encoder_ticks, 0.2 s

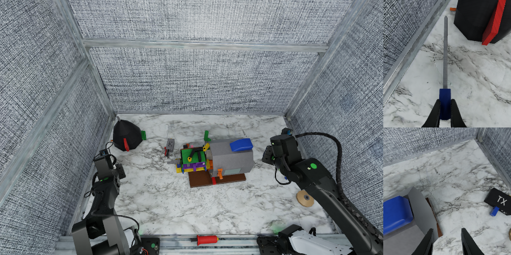R joints 23 64 65 -50 25 34, 303 -255 252, 71 -17 -68, -31 -94 -10, 35. L joints 24 73 33 -8 -1 -1, 304 440 84, 61 29 -74, 42 -91 -1, 13. Camera -92 98 900, 63 -3 -78, -1 -100 3
2307,2777,2790,1484,2335,2432,35,2323,2882,2427,1960,2032,2040,13

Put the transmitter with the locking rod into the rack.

2262,2846,2651,1722,2444,2477,35,2323,2882,2427,1960,2032,2040,0
